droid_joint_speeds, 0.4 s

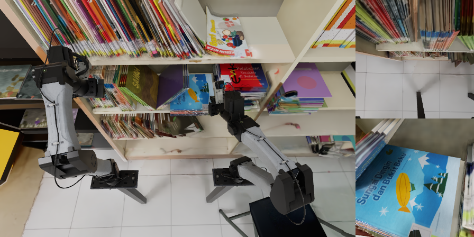R joints 19 53 32 -5 -1 1, 312 -172 189, 85 30 -44, 33 -95 -2, 0. L joints 12 77 98 -84 6 10, 272 323 298, 45 0 -89, 1 -100 1, 92. Camera -199 -5 896, 50 -1 -87, -2 -100 0

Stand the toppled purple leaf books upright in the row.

[0.14, 0.19, -0.22, 0.58, 0.07, -0.02, 1.00, 0.00, 0.00, 0.00, 0.00, 0.00, 0.00, 0.00]
